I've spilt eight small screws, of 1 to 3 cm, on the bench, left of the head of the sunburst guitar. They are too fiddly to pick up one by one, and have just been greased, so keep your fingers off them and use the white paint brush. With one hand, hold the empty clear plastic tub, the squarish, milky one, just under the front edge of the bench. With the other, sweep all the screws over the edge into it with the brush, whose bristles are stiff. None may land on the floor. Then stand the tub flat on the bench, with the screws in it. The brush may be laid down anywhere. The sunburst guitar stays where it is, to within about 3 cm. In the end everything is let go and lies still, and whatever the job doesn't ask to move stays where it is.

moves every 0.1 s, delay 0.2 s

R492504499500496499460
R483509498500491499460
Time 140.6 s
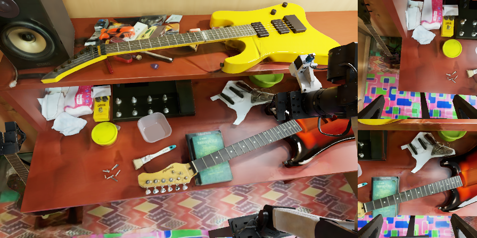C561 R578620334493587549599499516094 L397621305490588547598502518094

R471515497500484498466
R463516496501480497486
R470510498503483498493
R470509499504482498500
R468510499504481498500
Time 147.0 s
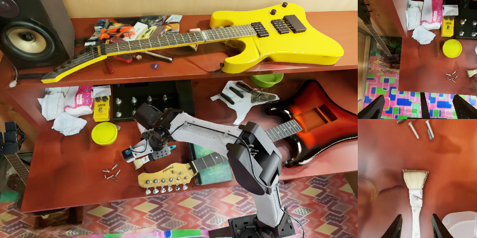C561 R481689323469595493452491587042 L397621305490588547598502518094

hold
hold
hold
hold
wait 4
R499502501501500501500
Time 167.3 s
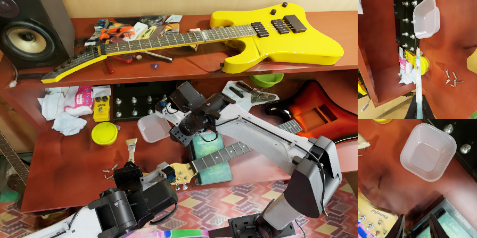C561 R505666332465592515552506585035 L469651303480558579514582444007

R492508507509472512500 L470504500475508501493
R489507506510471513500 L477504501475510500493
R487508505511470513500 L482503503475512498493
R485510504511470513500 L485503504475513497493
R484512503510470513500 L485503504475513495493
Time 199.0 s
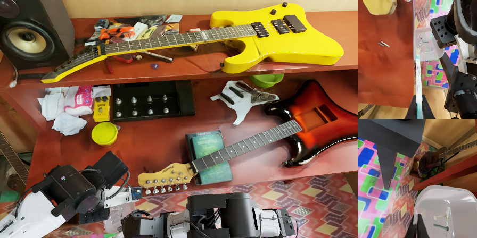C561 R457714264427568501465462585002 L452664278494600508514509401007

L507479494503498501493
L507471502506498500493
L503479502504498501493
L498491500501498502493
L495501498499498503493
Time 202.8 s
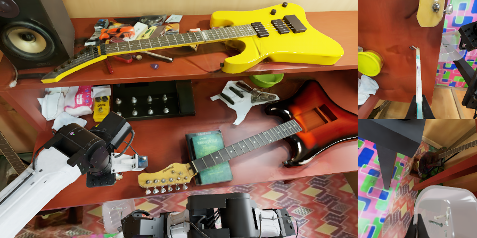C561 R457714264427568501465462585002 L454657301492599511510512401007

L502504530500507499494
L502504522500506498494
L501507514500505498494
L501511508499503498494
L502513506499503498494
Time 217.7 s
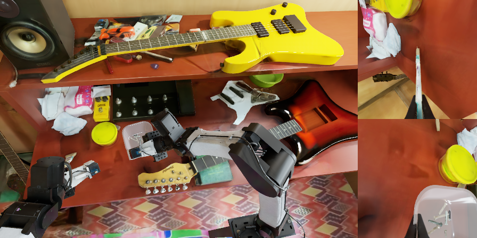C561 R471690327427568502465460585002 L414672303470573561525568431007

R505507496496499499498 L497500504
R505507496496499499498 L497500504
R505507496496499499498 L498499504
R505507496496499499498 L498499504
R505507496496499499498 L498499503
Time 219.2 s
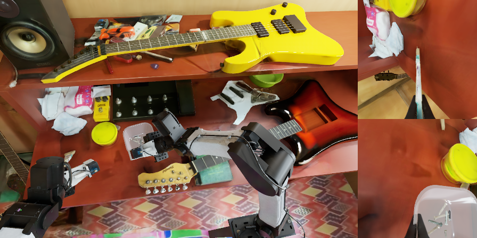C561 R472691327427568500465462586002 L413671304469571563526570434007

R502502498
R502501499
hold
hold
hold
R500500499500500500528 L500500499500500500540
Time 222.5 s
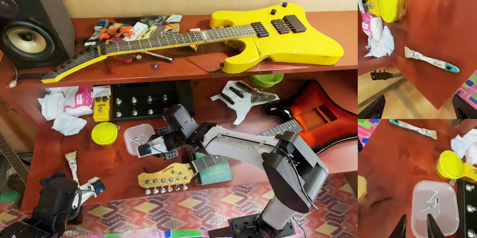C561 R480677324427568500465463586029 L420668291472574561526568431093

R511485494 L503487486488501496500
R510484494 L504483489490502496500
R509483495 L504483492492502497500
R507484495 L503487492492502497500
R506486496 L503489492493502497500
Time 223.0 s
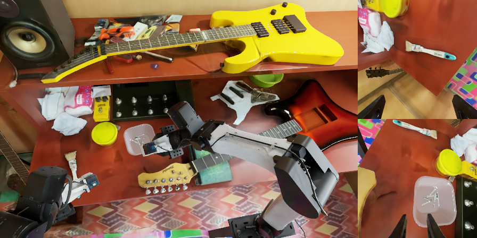C561 R484674324428569500465464586029 L419661289473580553530560426093

R506487496 L503490492494501497500
R506487496 L504489493495502497500
R505486496 L504489494495502498500
R505486496 L503490494495501498500
R504487496 L503493495496501498500
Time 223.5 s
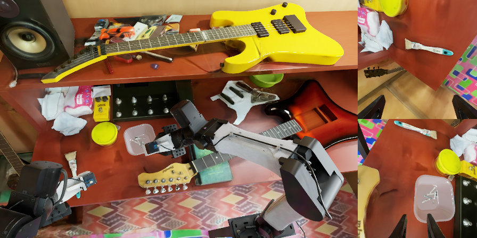C561 R486672324428569499465464586029 L419656288474583549530555422093

R503488496 L503495495497501498500
R502489496 L502496495498501498500
R502489496 L502496496498501498500
R502489497 L503496496
R501491497 L503496497
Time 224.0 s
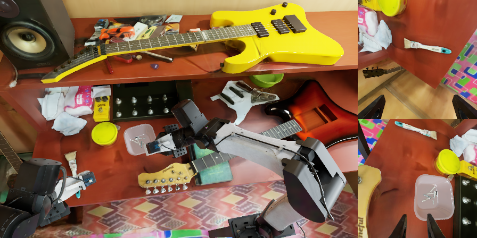C561 R487671323428569499464464586029 L419655288474585547531553421093

R501494498 L504495497
R501495498 L504495497
R501495498 L503495497
R501495498 L503496497
R501495498 L503496497
R501495498 L503496497
R501496499 L503496497
R500498499 L503496497
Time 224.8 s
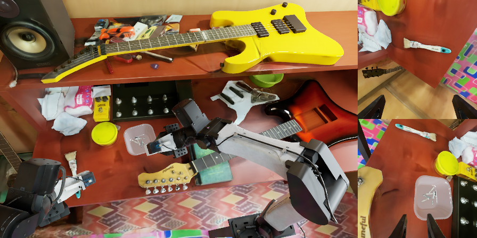C561 R487670323427569499464463586029 L419655288474585546531553421093

L503496497
L503496498
L502498498
L501500498
hold
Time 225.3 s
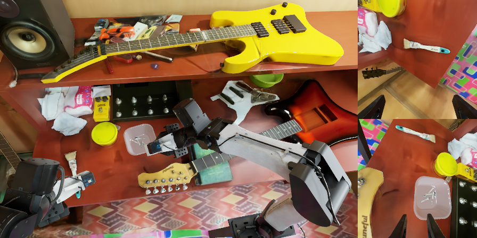C561 R487669323427568499464463586029 L420654288475585546531552420093

hold
hold
hold
hold
hold
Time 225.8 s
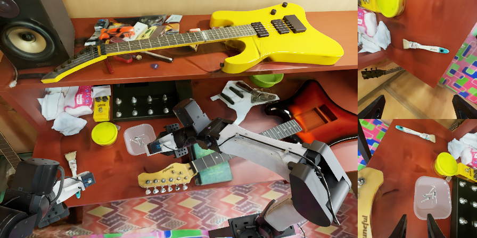C561 R487669322427568499464463586029 L420654287476586546531551420093

hold
hold
hold
hold
hold
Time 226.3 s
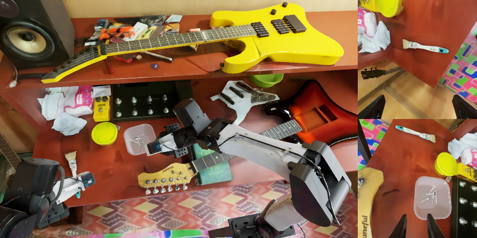C561 R487669322427568499464463586029 L420654287476586545531551420093

hold
hold
hold
hold
hold
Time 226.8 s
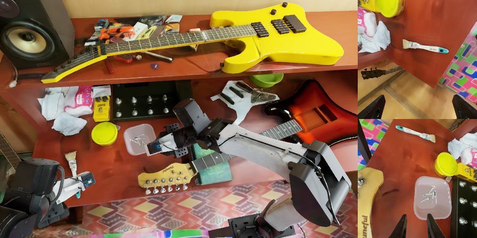C561 R487669322427568499464463586029 L420654287476586545531551420093

done
